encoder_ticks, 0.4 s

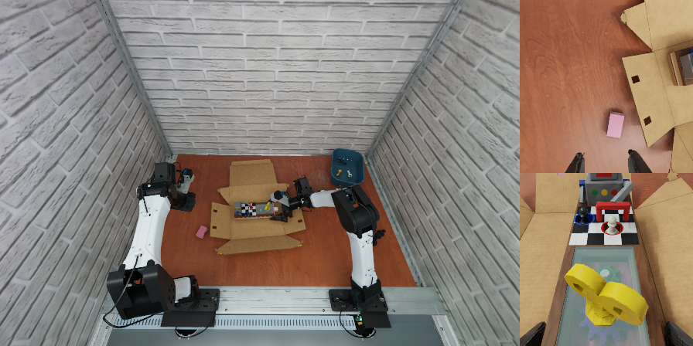R joints 22 126 70 -2 -57 -53, 364 0 28, -6 89 -45, 100 6 -1, 89. L joints 10 74 70 -62 8 19, 294 328 203, 41 -7 -91, -17 -98 0, 30. Camera -124 64 901, 63 -1 -78, 0 -100 1
2302,3485,2849,2030,1395,1446,89,2166,2890,2845,1341,2139,2259,30

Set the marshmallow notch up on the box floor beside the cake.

2303,3479,2848,2034,1394,1444,89,2166,2890,2845,1341,2138,2259,30
